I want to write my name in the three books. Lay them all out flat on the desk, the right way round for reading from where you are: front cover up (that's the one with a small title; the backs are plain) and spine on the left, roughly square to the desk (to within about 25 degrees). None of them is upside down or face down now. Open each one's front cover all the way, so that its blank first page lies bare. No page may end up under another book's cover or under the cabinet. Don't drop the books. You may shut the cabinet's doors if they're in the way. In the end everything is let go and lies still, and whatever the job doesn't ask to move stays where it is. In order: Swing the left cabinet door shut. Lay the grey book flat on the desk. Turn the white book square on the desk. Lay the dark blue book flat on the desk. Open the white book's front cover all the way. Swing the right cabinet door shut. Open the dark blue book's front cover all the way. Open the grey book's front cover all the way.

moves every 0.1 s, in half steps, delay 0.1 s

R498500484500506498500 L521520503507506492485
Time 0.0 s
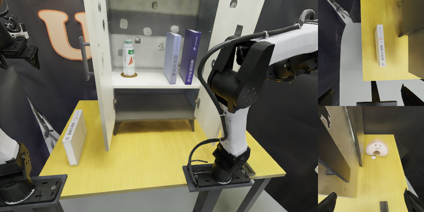C531 R595550394490555583599499513092 L387553384495590544599500512092

R499502467499514494500 L544542506513512485485
R496500456498518492500 L559548507518516480493
R489500451500520490494 L573540506521520475485
R487502452500522490494 L579540507524522472485
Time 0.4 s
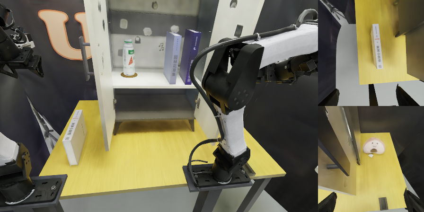C531 R595550389499556583600496504090 L392563386502588548600493507070

R486504454500522490500 L579540507523524472493
R477504462500522490500 L581542506522524470485
R472504467500520490500 L582540508522524470485
R471506470500520492500 L579540505520524471492
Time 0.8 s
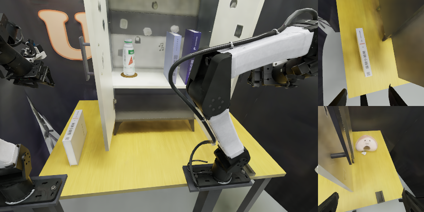C531 R591550382512555582599488493087 L402573388517580557598482496049

R466506477501518496493 L580540503520524471485
R457508483502516498493 L581540504522524470485
R457510489502514502500 L580538503520522469493
R451510492505510503500 L580540501518524469485
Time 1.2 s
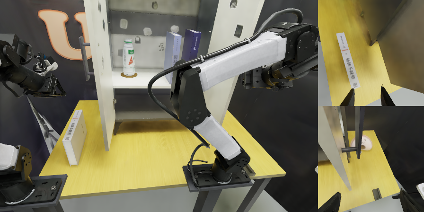C531 R585550379522553582597481486080 L412582390532571563595473483034

R448510497505506503500 L580542501518524469485
R447510502505502503500 L577542497516524470493
R443510502507496505493 L579542495516524470488
R445512500508496508493 L579540497516524470488
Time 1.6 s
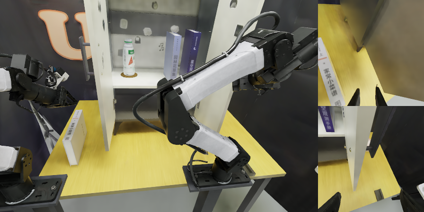C531 R575551379522550584597479487077 L422591392546558567589465470013

R449510501508494508500 L574540494512524471495
R441508503510486508500 L578540493506524472494
R435508504512480510500 L587536493505526474494
R456506504510486508500 L568522491500520482500
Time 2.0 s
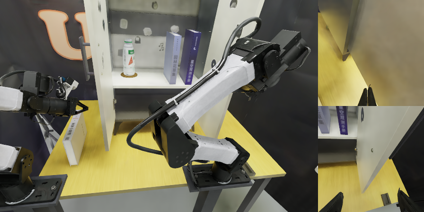C531 R566553379514547587598481495074 L434597394560544567580460455000

R450502507514478509500 L565512490497516486500
R439500510517468513500 L573498498503516487500
R434498515520460514500 L585496506510510492500
R438494514522458516500 L583504506510500498500
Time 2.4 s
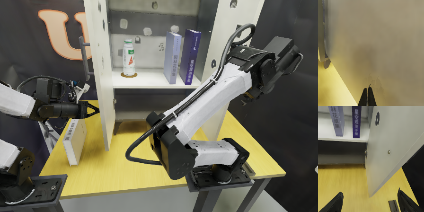C531 R560554380503543590599485504074 L445598393569538562572457446000

R456492512517470511500 L550508505504492499500
R470490505513482505500 L523506503500494500500
R480490502509490502500 L499504506498492500500
R486494501505494503500 L499498504
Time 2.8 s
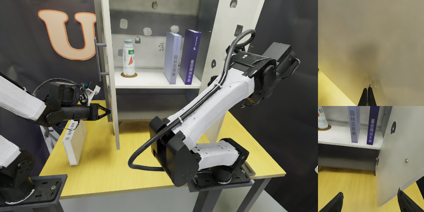C531 R555554381489537592598489516074 L453599394568537563573458446000

R490496500505494503500 L502496502
R492498500503496503500 L502496502
R494498499 L502496502
R496498499 L502496502
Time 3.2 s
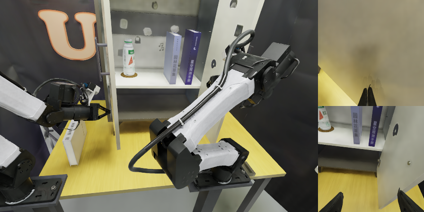C531 R554554381487535593598489518074 L453599394567537564573458447000

L502496500
L502496502
hold
hold
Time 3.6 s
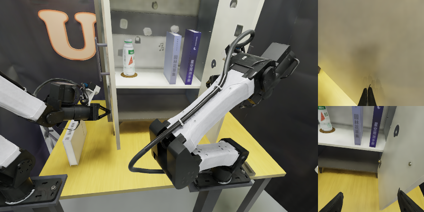C531 R554553381486535593598490519074 L454599394568537564573458446000

hold
hold
R496502509499490504500 L529496510510498500500
R490502519497478507500 L555494518519494502500
R491506523494476512500 L560506519515490505500
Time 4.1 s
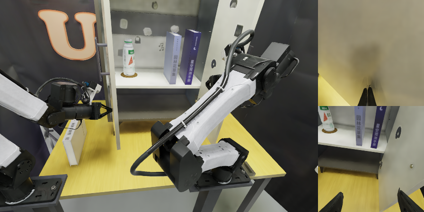C531 R552552382478532592595486528074 L458597395568531566573462443000

R491514523489484517500 L560502532520486506500
R494516528489486515500 L558488549526480506500
R491516525490488512500 L551482554526480506500
R491516525490492512500 L548476561530478508500
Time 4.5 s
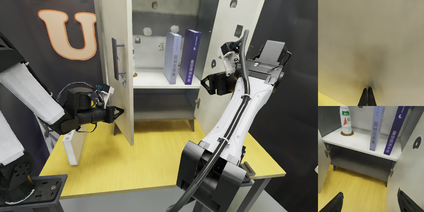C531 R547552385461531587590491543074 L470599398565526571576469442000

R486514528492492512500 L550474569533478509500
R487514525492494510500 L545476566531480510500
R488514527492500510500 L541474573529478512500
R489514533494502510500 L540476579530478514500
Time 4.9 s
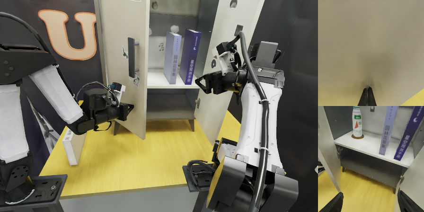C531 R542553388451528582585493553074 L479597407559517579581479445000

R490514531494504510500 L535480576525478513500
R494514536494508510500 L530480581523478513500
R493512543498508509500 L525482587520478514500
R495512542497508507500 L523484583517480513500
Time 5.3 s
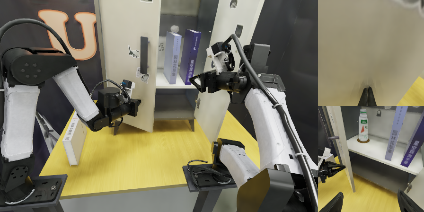C531 R536552391444523580581494558074 L485596417550512586586489451000

R496518548495512507500 L525482595515482511500
R493514553497514507500 L521484604513484511500
R495514550497514507500 L504494591509484512500
R497516562500520508500 L482504557501484512500
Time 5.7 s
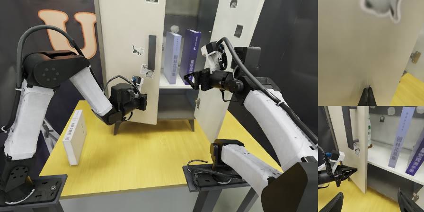C531 R532553397442519579580496560074 L491594430544509589590495456000

R495514571502522508500 L469506525494486512500
R495520579502524508500 L456504504488488511500
R498522584502528508500 L443496492486486509500
R502522584504530507500 L424484482483484508514
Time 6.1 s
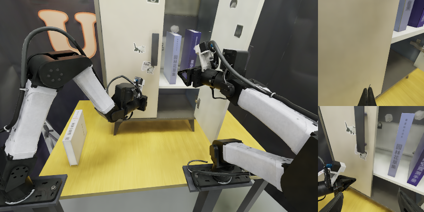C531 R528552405443511582582496557074 L488599431540519590591499460000

R504522581504532507500 L415478478483480506510
R507522578504534507500 L409484477480480504517
R511522575504534507500 L405492476479478505509
R517520556501530504500 L425492484484482502505
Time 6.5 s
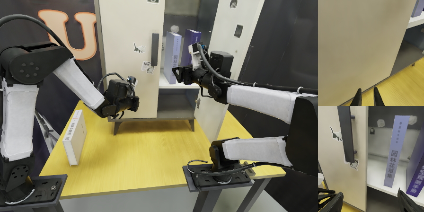C531 R524554419452502588588497548074 L475601424530536588594501467020

R518522551501528504500 L425492484484482502511
R515510550507528505500 L418498481480482504511
R513514548505526503500 L422498483484482503505
R514524546501526504500 L420494483484482502511
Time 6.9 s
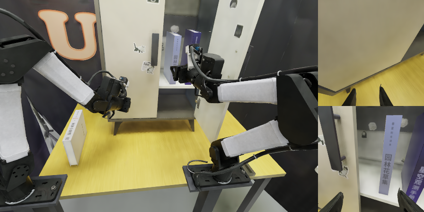C531 R524555426460498591591497540074 L464602420522547586597502474030

R516518546503526503500 L415502478480482502511
R515518542503524503500 L418502481480482502505
R517518541503524503500 L420500483480482500510
R517512539505524503500 L419504479478484501510
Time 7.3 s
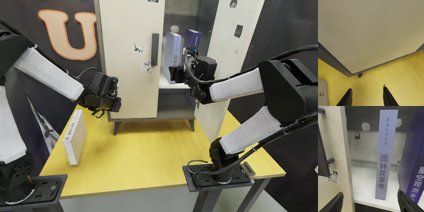C531 R524556432467493594594498533074 L452605416511559580598504483045

R516512535503522503500 L426502482479486499506
R516510533503522503500 L428502481479486497511
R516504533507522503500 L424508480473484498511
R515502531505520503500 L433502484477486497505
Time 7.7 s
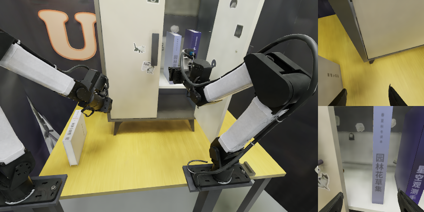C531 R524559436473490596596499527074 L438609411501572569599507491061

R515500529504518501500 L435492494478486495511
R514492526506516501500 L435482502478484493511
R511486522506514501500 L449476509486486493505
R510484518506512501500 L446478514482486492500
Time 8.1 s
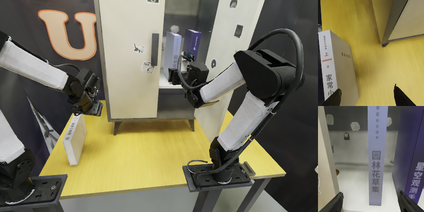C531 R525562438477490597597499523074 L426612407494583556600508500071

R510480516506512501500 L437488510474486492500
R507480515506510501500 L450490515482490492500
R507480515506510501500 L452500515478492493500
R507478515506508501500 L449504509470492492500
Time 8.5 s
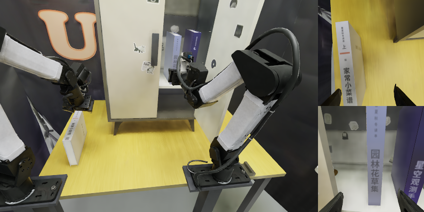C531 R525561439479489597598500521074 L417611407491590543599506508071

R507484511504508499500 L456500516478494495500
R506490507 L460498521482496492500
R505496503 L463498517479496490500
L461500517479496490500
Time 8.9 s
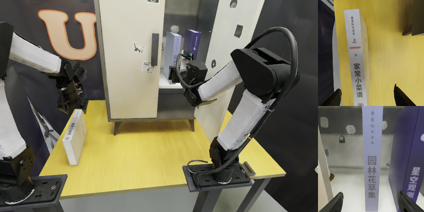C531 R526559440482487598598499518074 L409612407490595530599506513071

L467502516484496491500
L473500516486498491500
L474498514488498492500
L476498513490500492500
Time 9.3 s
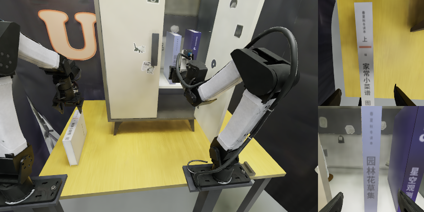C531 R526559440482487598598499518074 L403614408492598518598505517071

L484498512492500493500
L484498512492500493500
L484498510492500493500
L480500511492498492500
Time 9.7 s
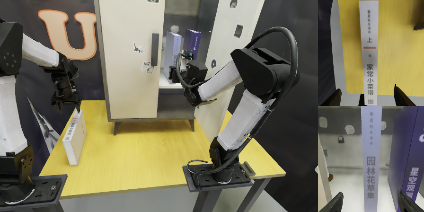C531 R526559440482487598598499518074 L401614409493599513598504518071

L482500510494500493500
L488498509497500495500
L493496508
L495496507
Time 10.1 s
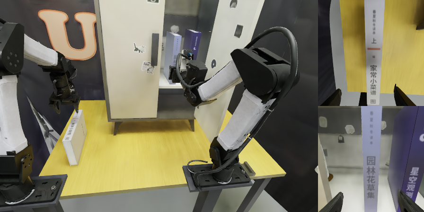C531 R526559440482487598598499518074 L400614409494599510598504519071

L495496507
L495498505
L495498505
hold
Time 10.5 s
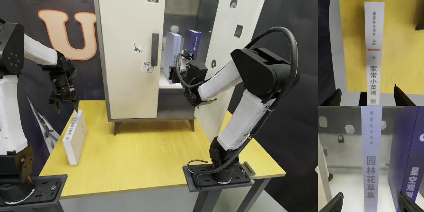C531 R526559440482487598598499518074 L399614410495599510598502519071

hold
hold
hold
hold
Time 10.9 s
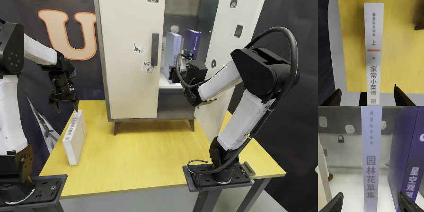C531 R526559440482487598598499518074 L399614410496599510598502519071

R494496528 L504530499
R490492556 L508560500
R490496564 L511572493
R490504566498498500500 L515590476491500498500
R496504564 L518588478494498499500
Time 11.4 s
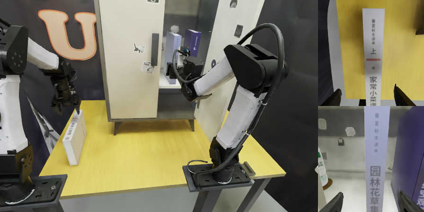C531 R523556449482486597598499518074 L399622413496599513598501519071

R498506556 L516572478
R498508548 L515564474494498499500
R502510545 L514556480
R503512542 L514554480
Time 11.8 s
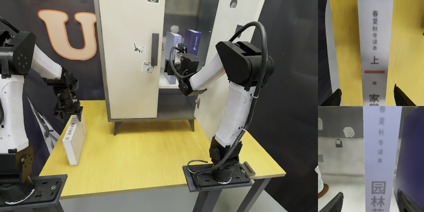C531 R521555457481486597598499519074 L399631413496599514598501519071

R505514530 L515542476494498499500
R506514525 L515536476494498499500
R506512525 L514532480
R506514527 L514534480
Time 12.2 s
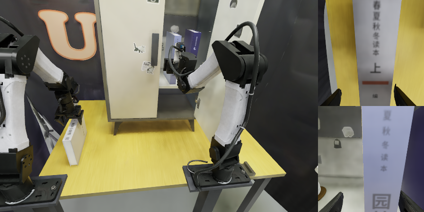C531 R520556460481486597598499519074 L399635413496599514598501519071

R508516525 L513536477494500499500
R508516525 L513534477494500499500
R508514525 L514534479
R509514523 L514530479
